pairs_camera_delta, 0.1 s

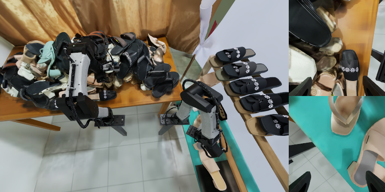R 360 258 759, 25 17 95, 86 42 -30, 89. L -229 -127 685, 23 24 94, 18 94 -28, 82. Camera 917, 1 -45 -89

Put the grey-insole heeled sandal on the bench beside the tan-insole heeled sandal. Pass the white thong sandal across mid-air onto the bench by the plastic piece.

R: position x=+15 y=+10 z=-17 rotation rx=-3.7 ry=+2.5 rz=-2.9 grip=-1 | L: position x=+0 y=+0 z=+0 rotation rx=+0.1 ry=+0.0 rz=+0.0 grip=+1
